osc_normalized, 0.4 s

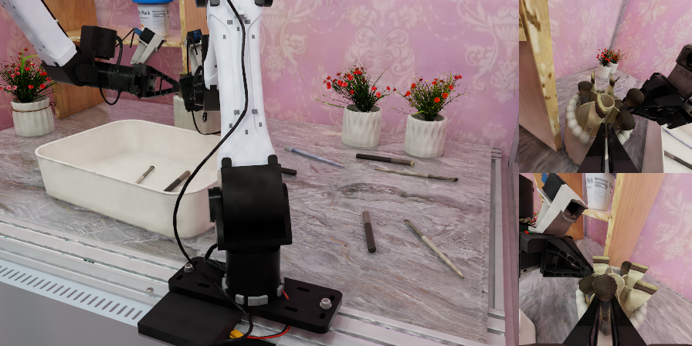R 453 30 140, 71 69 -17, 71 -69 16, 14. L 468 96 132, 42 -89 -16, -84 -45 30, 4. Camera -438 -509 378, 84 38 -39, 41 -91 0

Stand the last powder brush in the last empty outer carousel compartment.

[0.001, -0.004, -0.003, 0.000, 0.000, 0.000, 0.22, -0.001, -0.003, 0.000, -0.001, 0.003, 0.000, 0.90]
